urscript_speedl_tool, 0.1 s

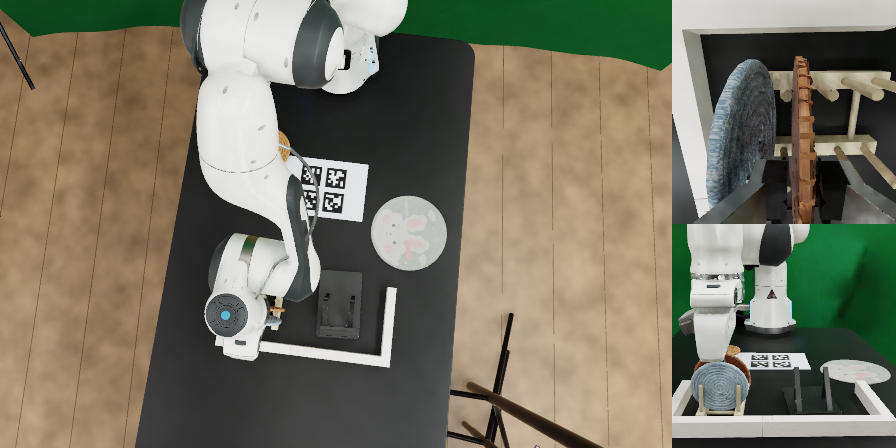R -168 1141 13, 1 100 6, 14 -6 99, 13. Camera 1242, 0 99 17, 100 0 0

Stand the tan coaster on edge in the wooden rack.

speedl(in_tool([0.002, 0.001, -0.066, 0.00, 0.00, 0.00]), a=5)
rq_move(187)
